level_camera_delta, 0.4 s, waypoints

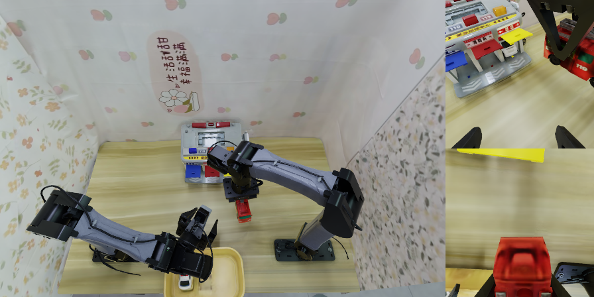R 61 763 305, 4 100 -2, 99 -3 16, 42. L -55 787 247, 41 40 82, 87 11 -48, 75. Camera 898, 0 84 55, 100 0 0

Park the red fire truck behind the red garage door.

R486508534502557503458 L560490490522482478500
